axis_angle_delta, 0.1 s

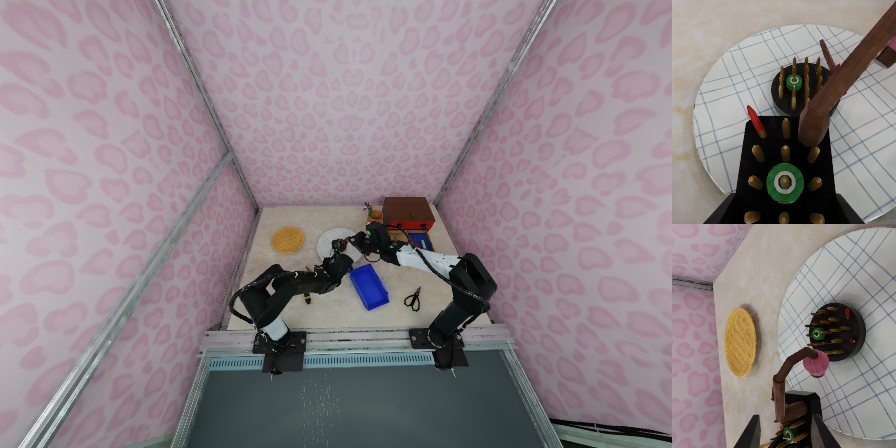R 372 4 159, 59 57 -57, -15 -62 -77, 28. L 324 85 82, 82 -4 -57, -5 -100 -1, 48. Camera -134 87 887, 64 -1 -77, -2 -100 -1

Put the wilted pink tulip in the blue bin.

right position: 0.0 1.0 -0.1; rotation: 0.71 -0.64 -0.31 1.7; gripper: 2.8
left position: 0.0 0.0 0.0; gripper: 3.6
